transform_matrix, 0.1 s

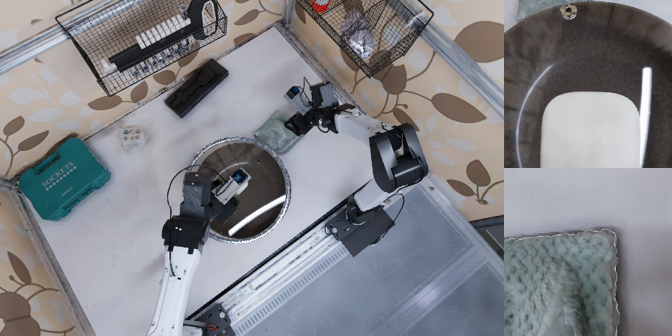R 377 -332 50, 54 22 -81, 18 -97 -15, 65. L 254 -3 209, 16 -62 -77, -98 -15 -9, 38. Camera 72 57 1041, 24 -16 -96, -57 -82 0
right matrix: 0.822 0.179 0.541 0.377 0.065 -0.973 0.224 -0.332 0.566 -0.149 -0.811 0.050; gripper: 0.065
left matrix: 0.063 -0.985 0.163 0.254 -0.768 -0.153 -0.622 -0.003 0.638 -0.086 -0.765 0.209; gripper: 0.038

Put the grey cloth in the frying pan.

right matrix: 0.823 0.164 0.544 0.382 0.056 -0.976 0.209 -0.332 0.566 -0.141 -0.813 0.030
left matrix: 0.036 -0.947 0.319 0.280 -0.678 -0.258 -0.688 0.029 0.734 -0.192 -0.651 0.268; gripper: 0.000
